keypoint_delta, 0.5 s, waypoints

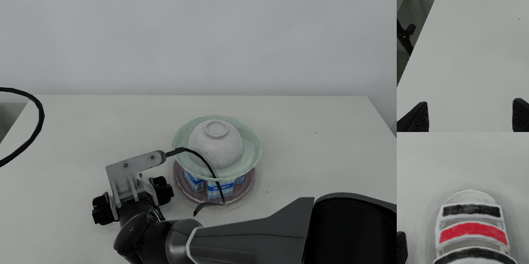R -139 498 333, -32 57 76, 92 0 39, 89. L -339 315 245, -19 71 68, 96 -1 28, 60. Camera 527, 0 70 71, 100 0 0

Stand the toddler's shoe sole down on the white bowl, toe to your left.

R499503504534500512461500483 L500500500505500501496500499
